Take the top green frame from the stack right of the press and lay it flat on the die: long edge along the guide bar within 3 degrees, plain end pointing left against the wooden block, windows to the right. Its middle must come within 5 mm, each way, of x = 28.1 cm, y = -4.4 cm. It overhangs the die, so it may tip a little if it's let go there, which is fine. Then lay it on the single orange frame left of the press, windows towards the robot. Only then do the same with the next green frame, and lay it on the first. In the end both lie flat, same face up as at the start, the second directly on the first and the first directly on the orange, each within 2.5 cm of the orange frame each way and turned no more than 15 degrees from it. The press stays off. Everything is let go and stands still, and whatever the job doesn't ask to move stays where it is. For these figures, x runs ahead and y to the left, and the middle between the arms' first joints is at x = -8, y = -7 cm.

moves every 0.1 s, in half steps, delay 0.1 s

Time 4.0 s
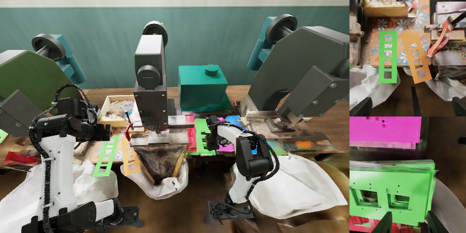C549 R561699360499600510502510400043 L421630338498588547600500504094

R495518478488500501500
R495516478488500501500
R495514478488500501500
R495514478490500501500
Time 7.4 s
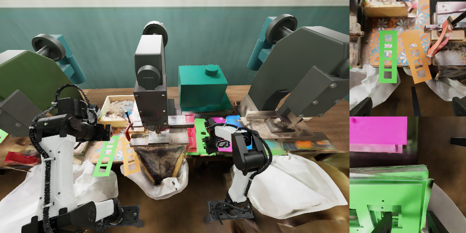C549 R561707357500600501502501400043 L421630338498588547600500504094

R500508496492500500500
R500500500500500500500
hold
hold
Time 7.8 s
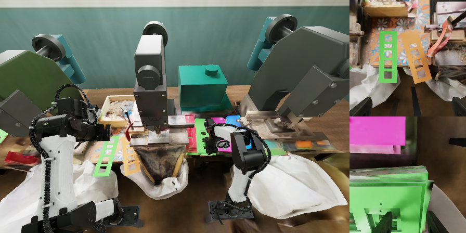C549 R561708357501600500501500400043 L421630338498588547600500504094

hold
R500500498500500500460
R500500496498500500460
R500500496498500500479
R500500494498500500479
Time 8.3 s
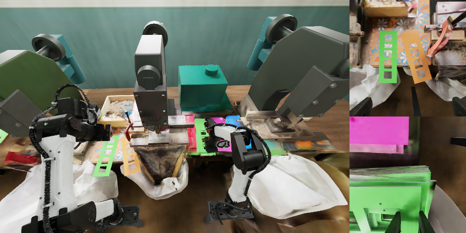C549 R561708358500600501501501400022 L421630338498588547600500504094

R500500494498500500479
R500500494
R500500494
R500500494
R500500494
R500500494
R500500494
R500500494
R502500494
R500500494
R500500494
R502494494
R502488494
R506466492498496500490
R511444491500494500490
R519406487502486498490
R527370487506480498490
R535342492512474499490
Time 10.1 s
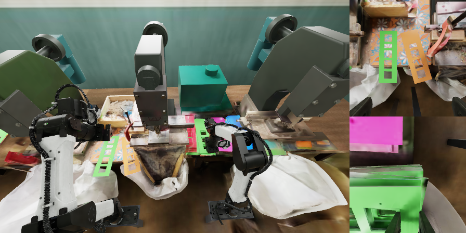C549 R561704356501600499505499400022 L421630338498588547600500504094

R543330488512472499490
R547334477508470496490
R548338467504466496490
R544352462504464496490
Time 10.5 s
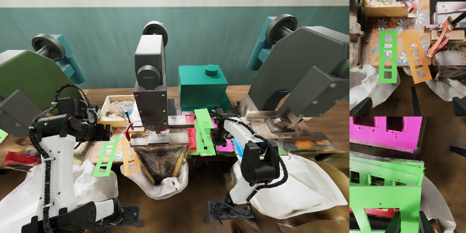C549 R566681358500600508516508402022 L421630338498588547600500504094

R542360460504462496490
R534384460502456498490
R526406461502452498490
R516436463500446500490
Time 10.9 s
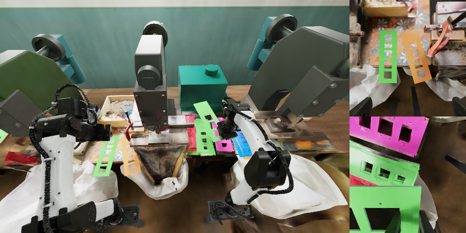C549 R572663356500599510533510406022 L421630338498588547600500504094

R510454467502444502490
R507460474504442504490
R507462480506440504490
R505462484508440504490
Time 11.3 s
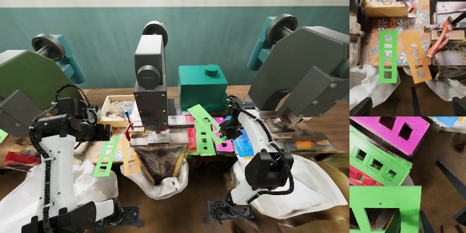C549 R574661353498600506555506417022 L421630338498588547600500504094

R503462486510438505490
R503462486510438505490
R505462486510440505490
R503464484510440505490
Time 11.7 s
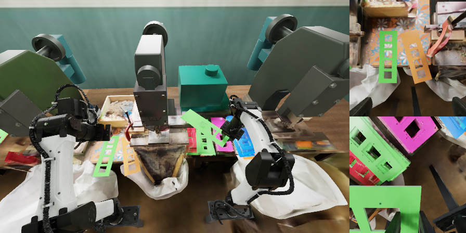C549 R575661352495600504576506436022 L421630338498588547600500504094

R499466482508440504490
R491470477508440504490
R485474473506440502490
R476478467506440500490
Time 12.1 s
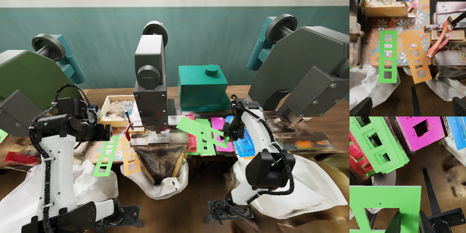C549 R576661351494600503591507459022 L421630338498588547600500504094

R468484458504440496490
R457490453502442494490
R456492455502446492490
R448492463502456492490
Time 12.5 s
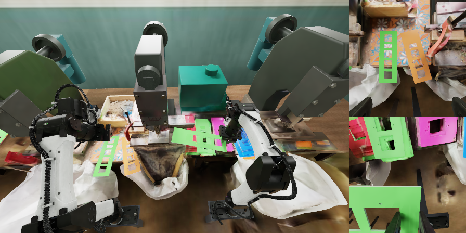C549 R570661347494600501599506485022 L421630338498588547600500504094

R440492469504464494490
R427490478504478496490
R427490484506488498490
R436488490508498500490
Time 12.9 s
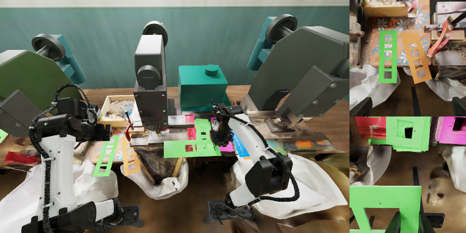C549 R559663342497600498600503506022 L421630338498588547600500504094

R448488499508504500490
R458490504506508500490
R463490508506508500490
R469490512506508500490
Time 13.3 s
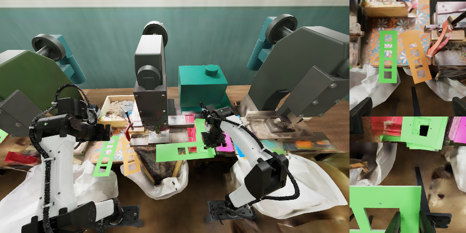C549 R550663340498600498600502508022 L421630338498588547600500504094

R477488515508506502490
R479486519508506502490
R481484519508504502490
R477484521508504502490
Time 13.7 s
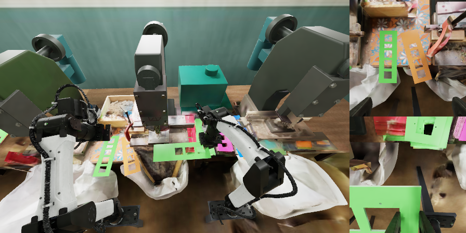C549 R547663340499600498600501506022 L421630338498588547600500504094

R481486519508502502490
R485486519508502502490
R489486521508502502490
R489484521508502502490
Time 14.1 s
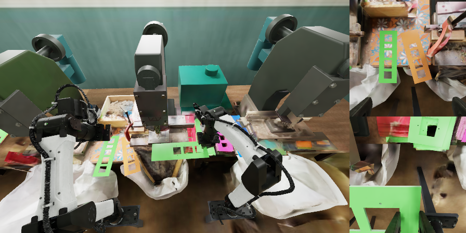C549 R545664341499600498600501506022 L421630338498588547600500504094

R489484519508502502490
R491484518508502502490
R493484516508502502490
R493484514508502502490
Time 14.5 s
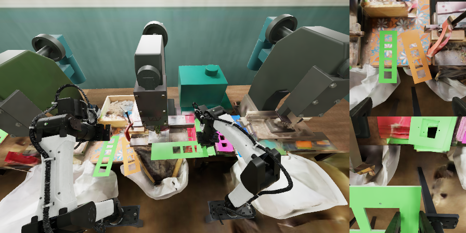C549 R544664342499600498600501506022 L421630338498588547600500504094

R493486514508500502490
R493486514508500502490
R493486514508500502490
R493486514508500502490
R493484514508500502490
R495484514508500502490
R495486512506500502490
R493484512506500502490
R493484512506500502490
R495484512506500502490
R495486512506500502490
R495486512506500502490
R495486512506500502490
R495486512506500502490
R495486512506500502490
R495488510506500502490
R498492506
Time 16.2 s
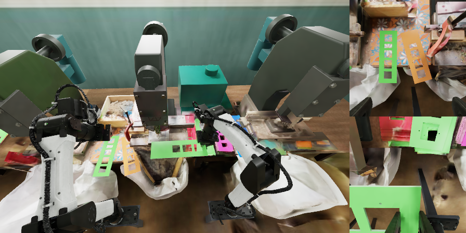C549 R544663343498600500600502506022 L421630338498588547600500504094

R498496502
R498496502
R498496502
R498496502
R500496502
R498500508
R495502512
R493504516
R493506518
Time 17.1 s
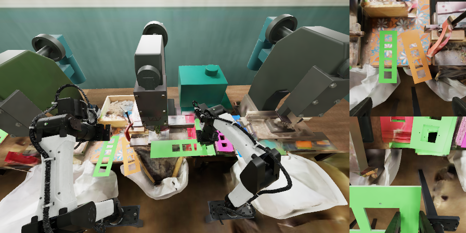C549 R543662344498600500600502506022 L421630338498588547600500504094

R491506518502500498490
R493506518
R493506518
R493506518
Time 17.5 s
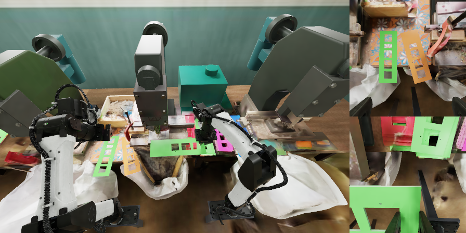C549 R542664346499600501600501506022 L421630338498588547600500504094

R493504518
R491504518
R491504520
R491502518
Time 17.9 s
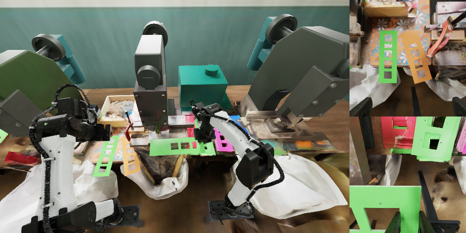C549 R541665348499600501600501506022 L421630338498588547600500504094

R491502518
R491502518
R491500518
R491502518
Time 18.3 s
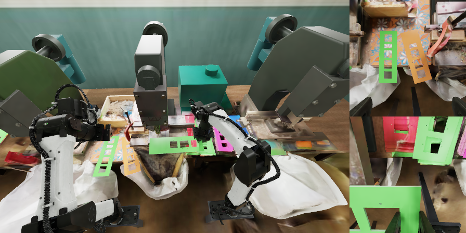C549 R540665351499600501600501506022 L421630338498588547600500504094

R491502518
R493502514
R493502514
R493502514
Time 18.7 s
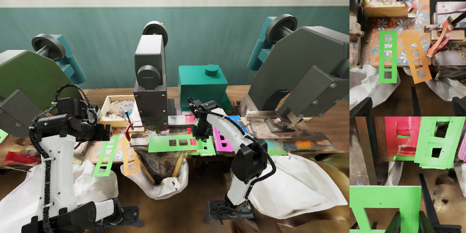C549 R539665353498600502600502506022 L421630338498588547600500504094

R493500514
R493502514
R493502512
R493502510
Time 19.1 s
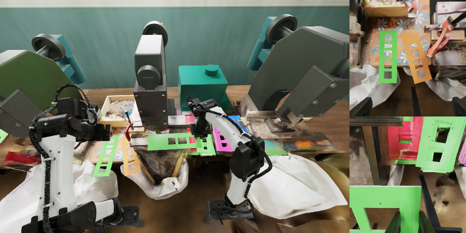C549 R538665356498600503600502506022 L421630338498588547600500504094

R493504510
R494504508
R496504506
R496502506496502496490
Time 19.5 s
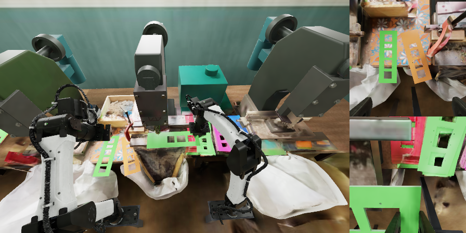C549 R536665359498600503600502506022 L421630338498588547600500504094

R496502506496502496490
R498502502494502496490
R500504500492502496490
R500506500492502496490
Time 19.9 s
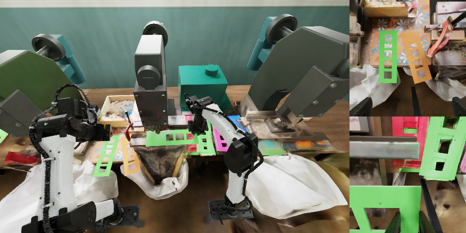C549 R534665362498600505600502506022 L421630338498588547600500504094

R500506500492502496490
R500506500492500496490
R500506500492500496490
R500508500492500496490
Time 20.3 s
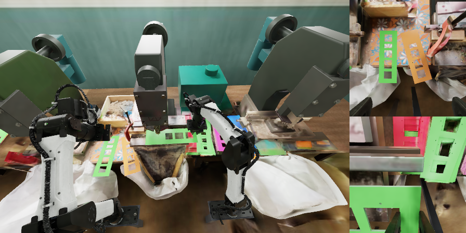C549 R533666365498600504600502506022 L421630338498588547600500504094

R500508500492500496490
R500508500492500496490
R498508502492500496490
R498510500492500496490
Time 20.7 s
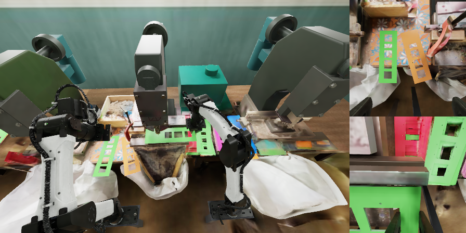C549 R532666367498600504600502506022 L421630338498588547600500504094

R498510500492500496490
R500510500492500496490
R500510500492500496490
R498510504492500496490
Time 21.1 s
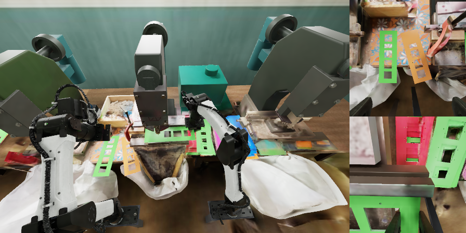C549 R531667369498600503600501506022 L421630338498588547600500504094

R496510508494500498490
R495512512
R500500500500500500490
hold
